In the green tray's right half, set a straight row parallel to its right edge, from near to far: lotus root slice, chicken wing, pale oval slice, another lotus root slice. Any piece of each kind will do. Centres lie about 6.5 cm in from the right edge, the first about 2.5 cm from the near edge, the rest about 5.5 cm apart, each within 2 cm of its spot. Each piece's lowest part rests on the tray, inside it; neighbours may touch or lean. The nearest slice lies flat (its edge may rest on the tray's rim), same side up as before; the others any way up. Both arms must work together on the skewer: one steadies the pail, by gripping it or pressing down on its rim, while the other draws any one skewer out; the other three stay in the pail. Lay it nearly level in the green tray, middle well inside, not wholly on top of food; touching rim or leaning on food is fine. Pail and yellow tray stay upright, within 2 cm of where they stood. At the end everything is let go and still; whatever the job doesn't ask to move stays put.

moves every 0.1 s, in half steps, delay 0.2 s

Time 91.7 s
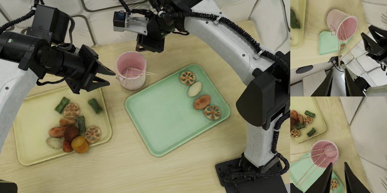C572 R495661344452587505510500599028 L479647312566575506551449569026

hold
hold
hold
hold
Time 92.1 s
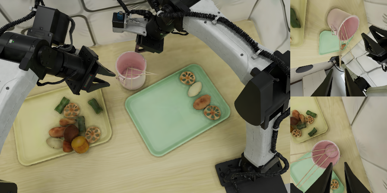C572 R495662344452588503510501600028 L479647311566575505551450570026

R489516504 L514510500498494502500
R481532507 L528518502496488501500
R479532507 L528514504498488502500
R476532511 L533510509506492501500
R480530511504502503500 L532508515510496501500
R484526512504504503500 L524508514512498504500
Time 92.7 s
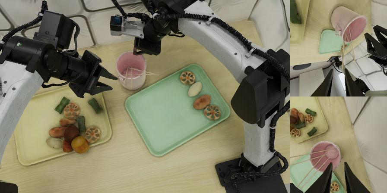C572 R493665343453588501508503600028 L481651310566575503547455576026

R486530510 L522508515512498504500
R487532508 L520512515510498503500
R487532506 L520512513509500505500
R489532506 L520512513509500505500
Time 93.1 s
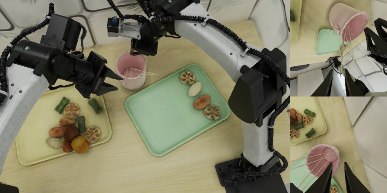C572 R491667344452587502507501600028 L484653311567574504546454576026

R493528505500506500500 L518510513509500505500
R493528507500506500500 L516514513509500505500
R493530507500508500500 L518518513507500505500
R493526507500508500500 L516516513507500505500
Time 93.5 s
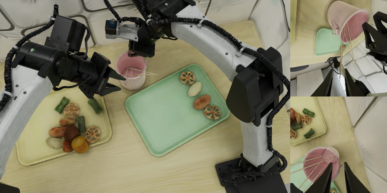C572 R489669344451587502506501600028 L486654311567574505546453576026

R495524503500506498500 L514512512507500505500
R499520506500506498500 L510512512507500505500
R501518506500506498500 L508512511507500507500
R501518506500508498500 L509512509507500507500
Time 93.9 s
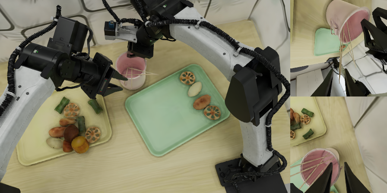C572 R488671344451587502506501600028 L487654311567574506546453575026

R501516506500508498500 L507510509505500505500
R501514506500506498500 L503508509
R501508506502504498495 L499508506502500502495
R501504504502502498495 L499508504500500502495
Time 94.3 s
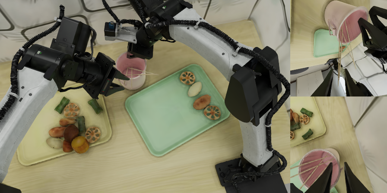C572 R488672344451587502508502600028 L488655312566575508547451574026

R504504503500502498495 L500506502498500502495
R502500500500502500495 L500506500498500500495
R502500500500500500495 L502506500498500500495
L502504498498500500495
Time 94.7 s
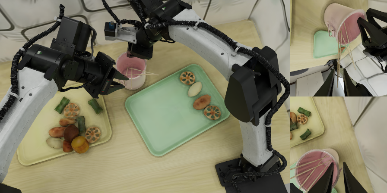C572 R488673345452587504509501600022 L488655313565575509547451573019

L502504498498500500495
L500504498498500500495
L500502498498500500495
L500502498498500500495
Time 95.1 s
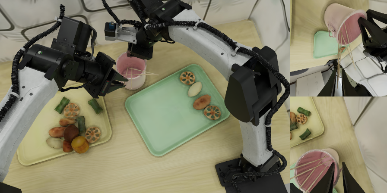C572 R488673345452587504510501600019 L488655313565575508547451574012

L500500498500500500495
hold
hold
hold
